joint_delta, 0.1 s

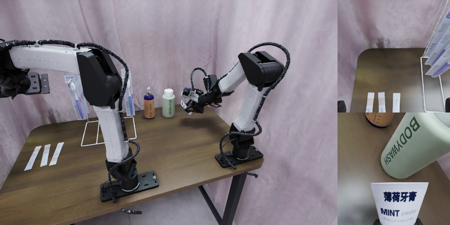R joints 1 81 33 4 -32 -56, 341 -136 80, 60 54 -59, 80 -46 39, 29. L joints 63 91 96 -60 47 49, 279 507 300, 83 1 -56, 0 -100 -2, 94. Camera -458 237 559, 82 -27 -50, -32 -95 0

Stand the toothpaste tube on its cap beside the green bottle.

R472545471716455668495
